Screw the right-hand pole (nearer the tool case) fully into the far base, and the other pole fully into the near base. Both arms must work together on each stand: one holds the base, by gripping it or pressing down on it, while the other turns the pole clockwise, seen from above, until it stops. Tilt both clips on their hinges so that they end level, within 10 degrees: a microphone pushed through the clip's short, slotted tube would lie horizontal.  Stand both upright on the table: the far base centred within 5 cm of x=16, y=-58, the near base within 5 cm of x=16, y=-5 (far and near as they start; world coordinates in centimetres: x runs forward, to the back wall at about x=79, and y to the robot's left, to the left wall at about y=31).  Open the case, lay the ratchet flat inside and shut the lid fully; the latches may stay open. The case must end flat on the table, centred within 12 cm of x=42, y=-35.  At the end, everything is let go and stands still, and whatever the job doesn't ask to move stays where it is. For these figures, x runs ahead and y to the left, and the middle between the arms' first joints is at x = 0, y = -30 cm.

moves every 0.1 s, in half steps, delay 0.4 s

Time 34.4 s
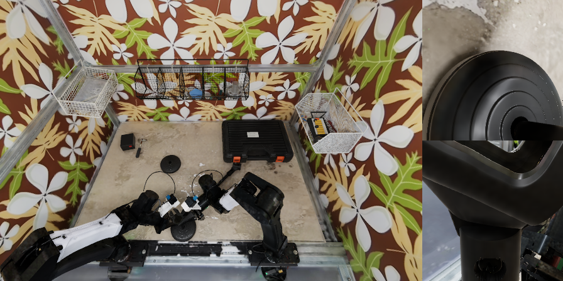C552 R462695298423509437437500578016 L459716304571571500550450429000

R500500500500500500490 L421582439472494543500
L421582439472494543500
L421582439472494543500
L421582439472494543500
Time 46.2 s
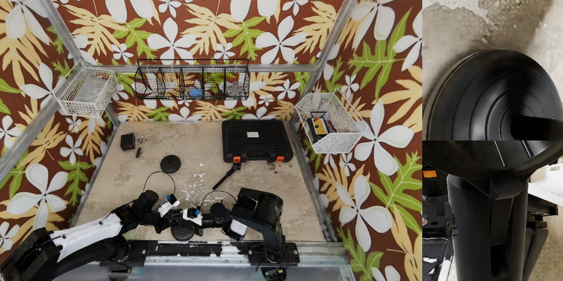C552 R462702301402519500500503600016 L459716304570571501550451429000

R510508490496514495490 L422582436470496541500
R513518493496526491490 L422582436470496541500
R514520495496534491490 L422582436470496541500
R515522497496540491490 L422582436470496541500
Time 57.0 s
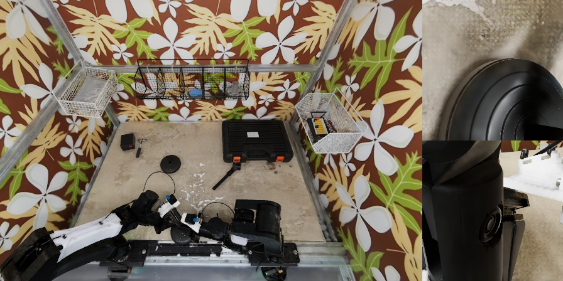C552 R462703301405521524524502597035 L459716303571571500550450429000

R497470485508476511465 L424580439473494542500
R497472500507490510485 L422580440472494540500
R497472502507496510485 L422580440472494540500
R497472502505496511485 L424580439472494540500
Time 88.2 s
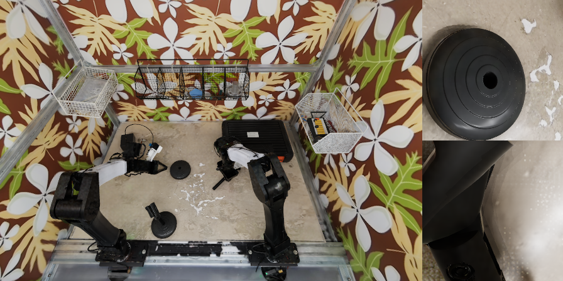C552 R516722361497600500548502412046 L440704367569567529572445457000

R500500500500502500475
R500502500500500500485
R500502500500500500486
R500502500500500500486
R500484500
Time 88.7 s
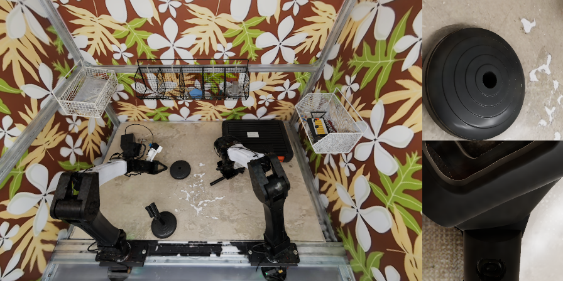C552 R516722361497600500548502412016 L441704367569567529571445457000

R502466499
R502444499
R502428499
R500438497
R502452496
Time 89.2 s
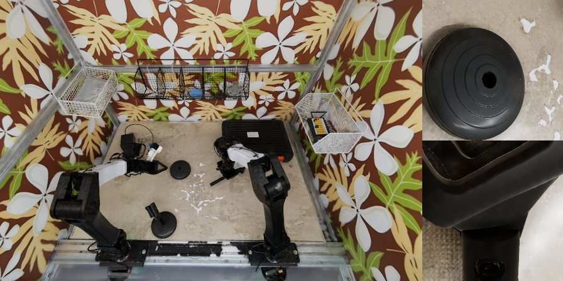C552 R516721361497600499548501412016 L441704367569567529571445457000

R502466496
R500472497
R500472500
R500472503505500504490
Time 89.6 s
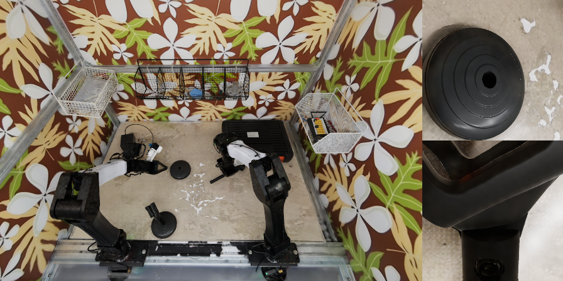C552 R516716362497600498548500412016 L441704367569567529571445457000

R498472504507500503490
R498472504507500503490
R499474506507500503490
R499474506507500503490
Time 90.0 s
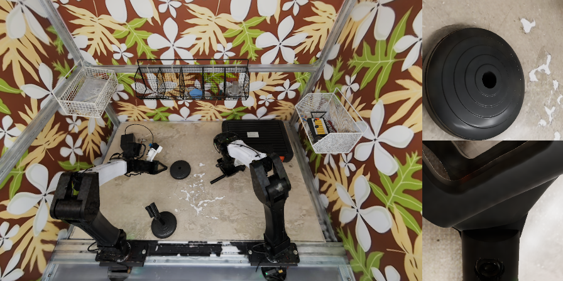C552 R516715361498600497548498412016 L441704367569567529571445457000

R499474506507500503490
R499474506507500503490
R499474506507500503490
R499474506507500503490
R499480506505500504490
R500490503
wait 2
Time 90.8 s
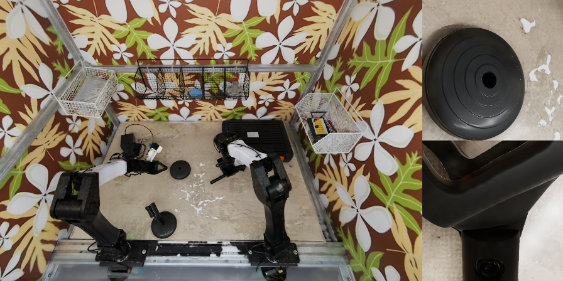C552 R516714361498600498548499412016 L441704367569567529571445457000

hold
R500482500 L506506505500510500500
R502464499500496503490 L511510509500522500500
R500444500500488507490 L518518519497536500500
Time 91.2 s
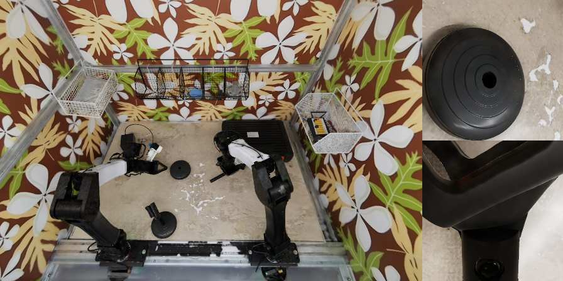C552 R516712361497600499548501412016 L441704367569567529571445457000

R499434498502480513490 L522526524496546501500
R498436494501470519490 L525534517493552500500
R499442491499462523490 L528536505493556500500
R500448493499458526490 L528536497490558500500
R495452494501452529490 L530536493490558500500
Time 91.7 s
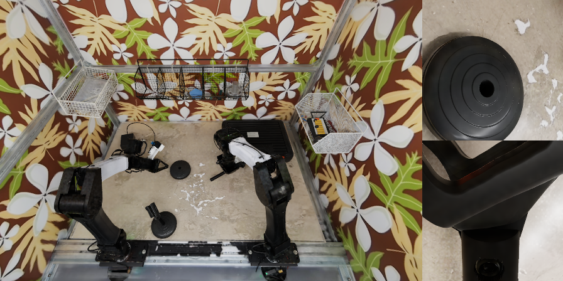C552 R515707362496600500551502414016 L442704370571566523567446448000

R493454493502450530490 L527532486487550499500
R491450494506448533490 L521532475486540501500
R489448495509448533490 L513528466483526500500
R488448497510448535490 L508526467484516499500
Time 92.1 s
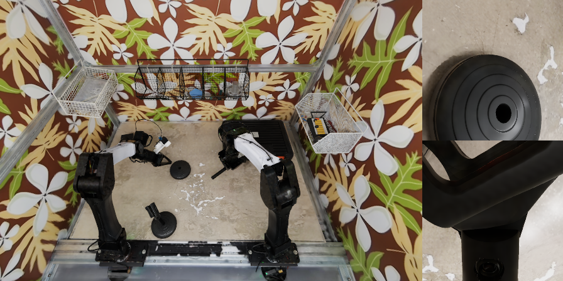C552 R516697362487599501563509423016 L445708378574567507552449432000

R488446497513448535490 L507526473484508499500
R486446498513448535490 L508528480486506498500
R483450497516448535490 L509532481484504499500
R479450498517448537490 L509534481484502499500
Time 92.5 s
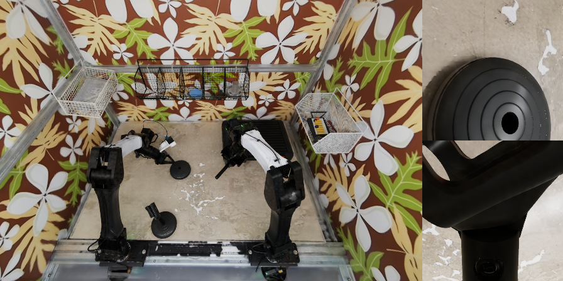C552 R516690361474597498577519440016 L447711378574567494539450423000

R473460500518450539490 L507532483484502499500
R465464503520450538490 L507532483487502499500
R456474507523452538490 L508534484487502499500
R448482513523452538490 L508536484487502499500
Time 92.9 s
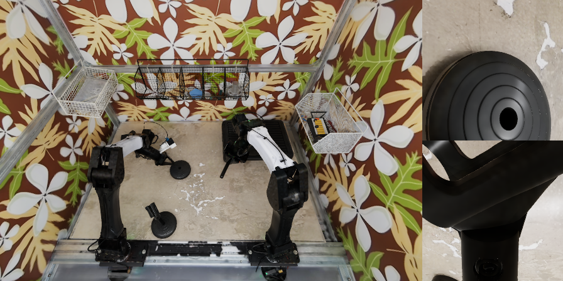C552 R516683361463593496586533460016 L447713377574567492538449422000

R443492517524452540490 L507534483486502501500
R438496523525454541490 L508532480484502499500
R437504526525454541490 L508528480484502499500
R437508528525454541490 L506526481487502499500
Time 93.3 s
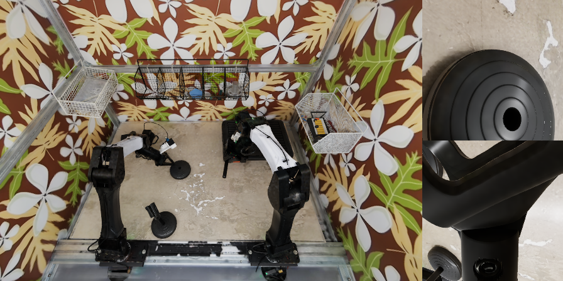C552 R513679361451587494587547483016 L447713378574567492537449422000

R434506528528454542490 L505530479486502501500
R431504528530456542490 L504536478485502503500
R430500526532456544490 L500544476483502507500
R430500526533456545490 L496550474483502510500
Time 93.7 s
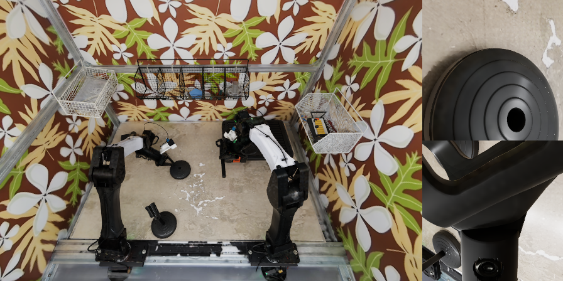C552 R508677362441580492580559505016 L447714378574567492537449422000

R432500525533458545490 L492558471481502514500
R433500524533458545490 L488560469482502516500
R433498524533460545490 L485564469481502518500
R433498524536460546490 L481572467479502522500
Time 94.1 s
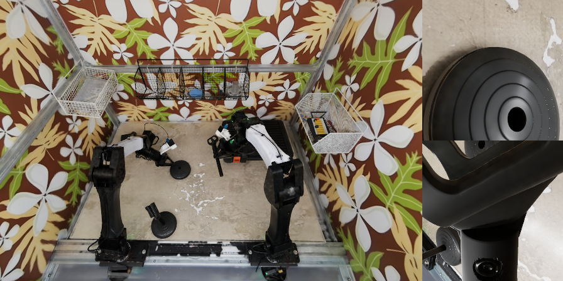C552 R501678364432573490568568528016 L447715377573567491537449422000

R435498522536460546490 L477580465479504525500
R435498522537460547490 L475588462477504526500
R435496522537462547490 L471596459475504530500
R437498518535464549490 L467604455475504533500
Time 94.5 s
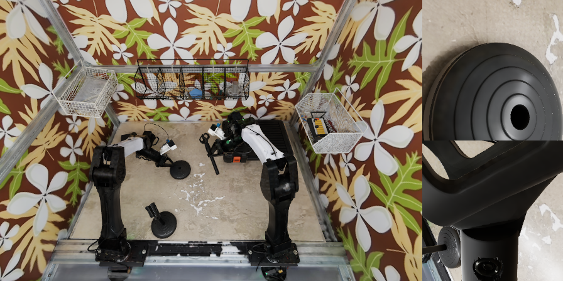C552 R494678367424564487551571549016 L447716377573568491538449423000

R438496517535464549490 L464608454474504536500
R438496517536464550490 L463612453473504537500
R440496519538466549490 L463612453473504537500
R440496516538466549490 L463612453474504536500
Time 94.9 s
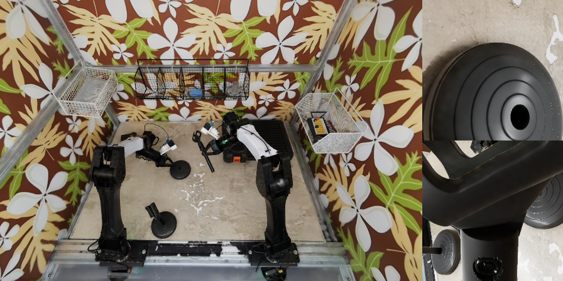C552 R486678369418555483531567568016 L447716377573568491538449423000

R442496515536468550490 L463612453474504536500
R442496515537468552490 L463612453474504536500
R445498513537468552490 L463612453474504536500
R445498513537470552490 L463612453473504537500
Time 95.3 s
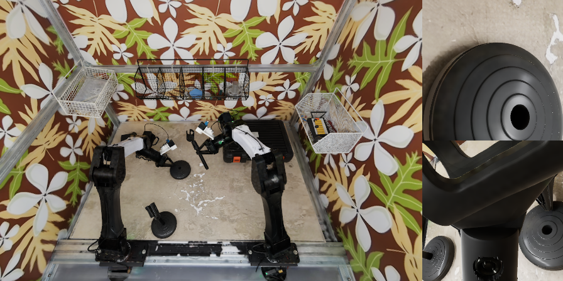C552 R479678372413545479509557582016 L447716377573568491538449423000

R447496511537470552490 L463612453474504536500
R448496510536472550490 L463612453474504536500
R448498510536472550490 L463612453474504536500
R450504506532474548490 L463612453474504536500
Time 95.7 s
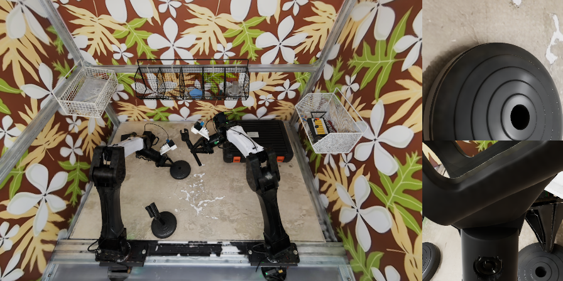C552 R472678374409534475490540591016 L447716377573568491538449423000

R450514502527476544490 L463612453474504536500
R449520497524478540490 L463612453473504537500
R450536489514482529490 L463612453474504536500
R454550484505484521490 L463612453474504536500
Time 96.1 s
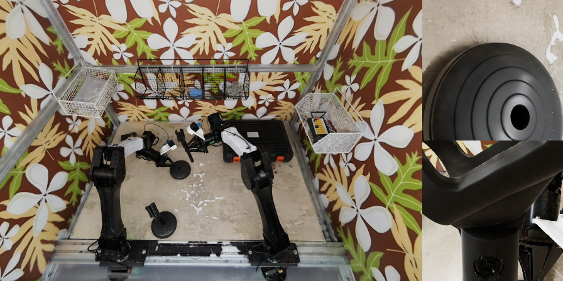C552 R465677376407523470474520595016 L447716377573568491538449423000

R468550486499488516490 L463612453474504536500
R476550488497490512490 L463612453473504537500
R485548489495490511490 L463612453474504536500
R487546489497490510490 L463612453474504536500
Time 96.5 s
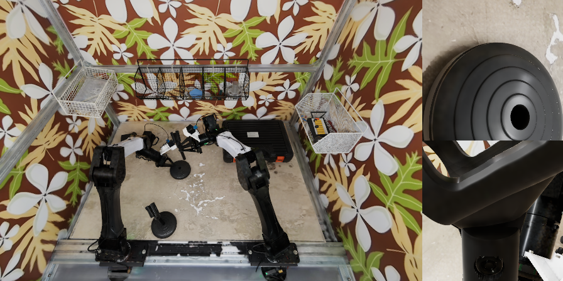C552 R457678376407515467467502594016 L447716377573568491538449423000

R489550488496490508490 L463612453474504536500
R492554486494490505490 L463612453473504537500
R495556484494490505490 L463612453473504537500
R498552484492490503490 L463612453474504536500
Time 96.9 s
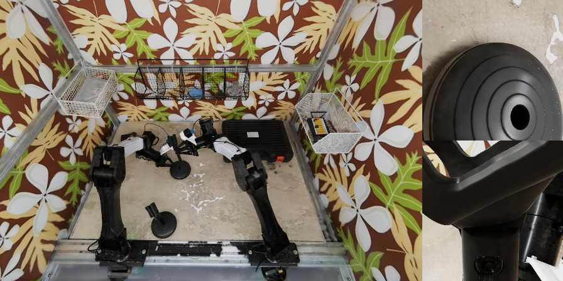C552 R453681376407512467466499594016 L447716377573568491538449423000

R499552486492490503490 L463612453474504536500
R499552486492490503490 L463612453474504536500
R499550486494490505490 L463612453473504537500
R499546486494490505490 L463612453473504537500
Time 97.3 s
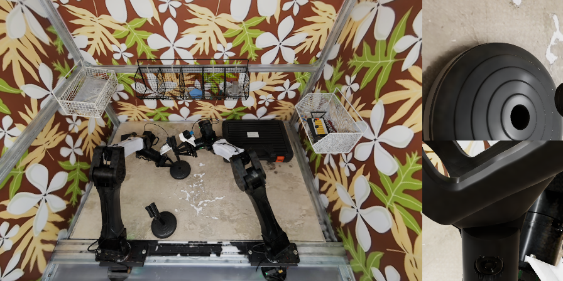C552 R452684376406512467466498594016 L447716377573568491538449423000

R501542484494490505490 L463612453474504536500
R500540483494490502490 L463612453474504536500
R502538482492490503490 L463612453473504537500
R502538482492490503490 L463612453473504537500
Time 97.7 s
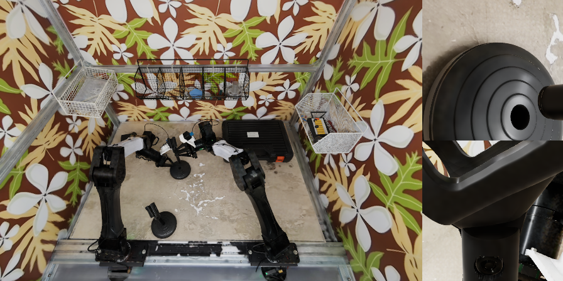C552 R452686376406511467466499594016 L447716377573568491538449423000

R503538483494490502490 L463612453474504536500
R502536482494490502490 L463612453474504536500
R503536483494490502490 L463612453474504536500
R501534484495490504490 L463612453474504536500
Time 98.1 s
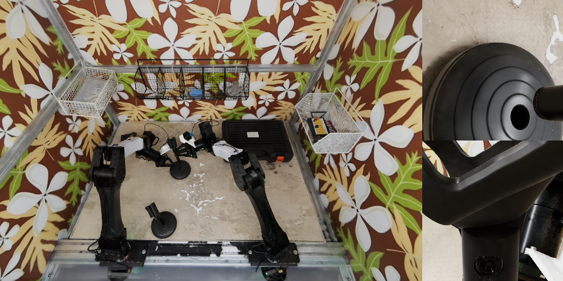C552 R452686376406511467466498594016 L447716377573568491538449423000

R501532484495490504490 L463612453474504536500
R501532484495490504490 L463612453473504537500
R501532484495490504490 L463612453474504536500
R501532484495490504490 L463612453474504536500
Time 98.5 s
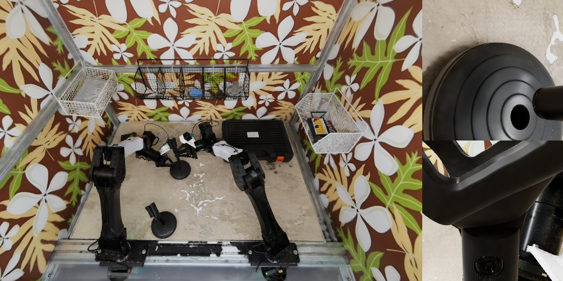C552 R452687376406511467466499594016 L447716377573568491538449423000

R501532484495490504490 L463612453473504537500
R501532484495490504490 L463612453473504537500
R501530487495490504490 L463612453474504536500
R500522490497492502490 L463612453474504536500
R500508493 L463612453474504536500
R500496497 L463612453473504537500
R500492497 L463612453474504536500
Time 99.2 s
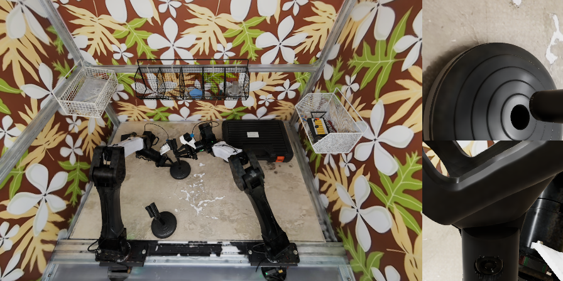C552 R452689375407510465465501593016 L447716377573568491538449423000

R499492498 L463612453474504536500
R500492500 L463612453474504536500
R500492500 L463612453473504537500
R500492500 L463612453473504537500
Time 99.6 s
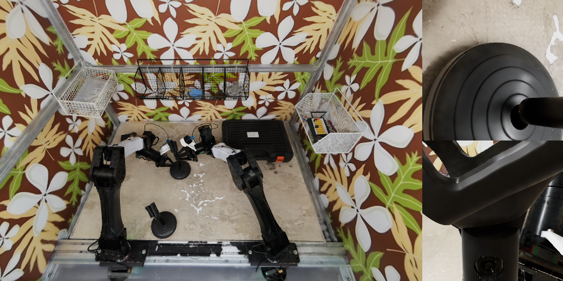C552 R452692374408510463463502593016 L447716377573568491538449423000

R500492500 L463612453474504536500
R500492500 L463612453474504536500
R500492500 L463612453474504536500
R498492501 L463612453473504537500
R498494501 L463612453473504537500
R498494501 L463612453474504536500
R498494501 L463612453474504536500
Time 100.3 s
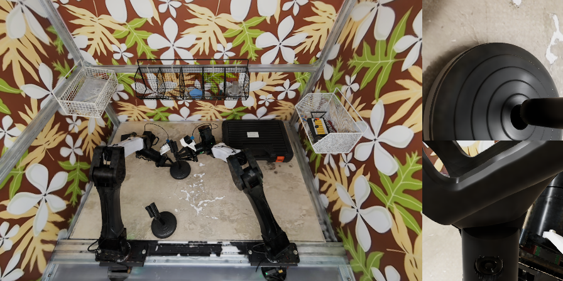C552 R452692374408510462462502593016 L447716377573568491538449423000

R498494501 L463612453474504536500
R497496500 L463612453473504537500
R497496500 L463612453473504537500
R496498498 L463612453474504536500
R496498498 L463612453474504536500
R496498498 L463612453474504536500
L463612453474504536500
L463612453474504536500
L463612453473504537500
L463612453474504536500
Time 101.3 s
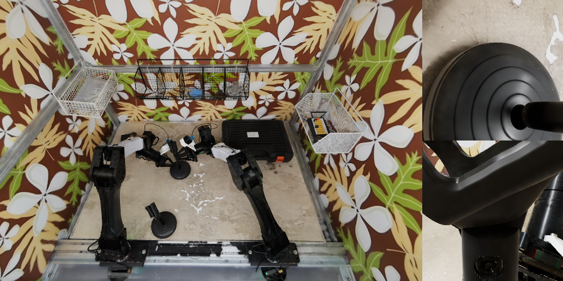C552 R451692373408509462462501592016 L447716377573568491538449423000

L463612453474504536500
L463612453473504537500
L463612453473504537500
L463612453474504536500
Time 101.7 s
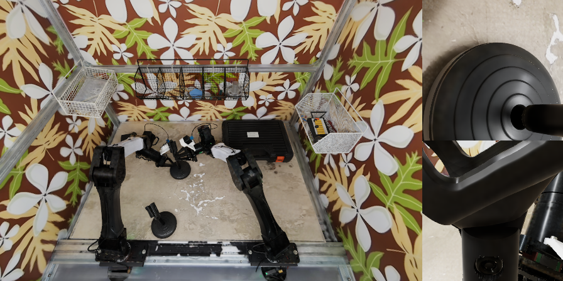C552 R451691373408509462461500592016 L447716377573568491538449423000

L463612453474504536500
L463612453474504536500
L463612453473504537500
R500500500 L463612453474504536500
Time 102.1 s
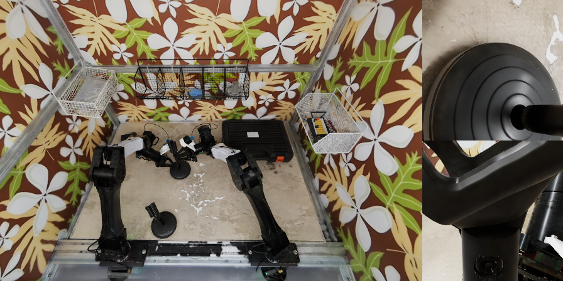C552 R451692373408509462462501592016 L447716377573568491538449423000

R500504500 L463612453474504536500
R501506502 L463612453474504536500
R501510502 L463612453473504537500
R501512502 L463612453474504536500
R501516502 L463612453474504536500
R500520503 L463612453474504536500
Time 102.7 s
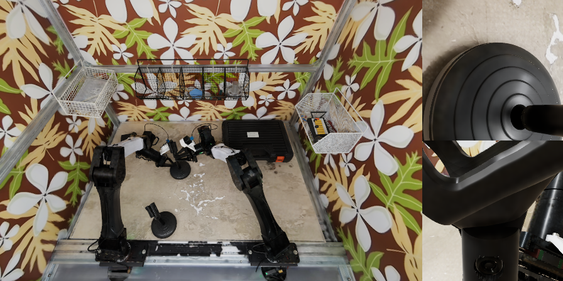C552 R451692373408509462462501592016 L447716377573568491538449423000

R500522503 L463612453473504537500
R500528503498502497490 L463612453473504537500
R501536502495504496490 L463612453473504537500
R501538502494504495490 L463612453474504536500
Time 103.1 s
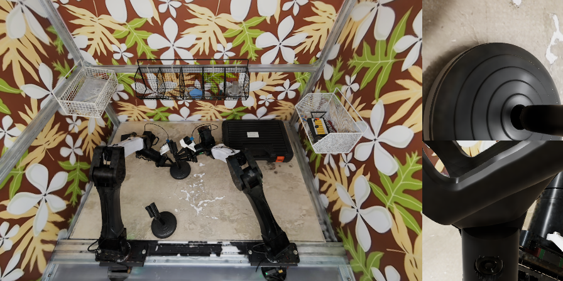C552 R451692373408509462462501592016 L447716377573568491538449423000

R501540504493504493490 L463612453474504536500
R500536507493506493490 L463612453473504537500
R500536507493506493490 L463612453474504536500
R500542507491506491490 L463612453474504536500
